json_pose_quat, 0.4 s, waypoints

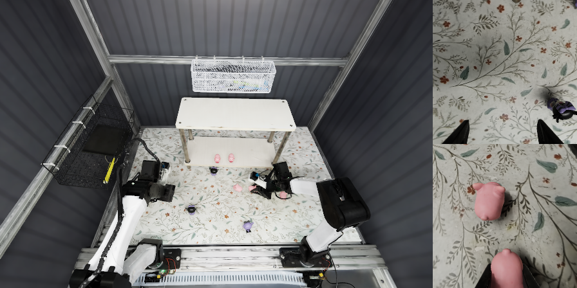R 300 -132 17, 22 67 -71, 95 -31 0, 27. L 231 278 142, 41 -9 -91, -20 -98 0, 66. Camera -118 70 885, 64 -1 -77, -1 -100 1
{"right": {"position": [0.300, -0.132, 0.017], "rotation": [0.224, -0.748, -0.541, -0.311], "gripper": 0.027}, "left": {"position": [0.231, 0.278, 0.142], "rotation": [0.023, 0.972, -0.100, 0.212], "gripper": 0.066}}

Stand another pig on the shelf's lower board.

{"right": {"position": [0.326, -0.132, 0.067], "rotation": [0.194, -0.793, -0.472, -0.332], "gripper": 0.020}}
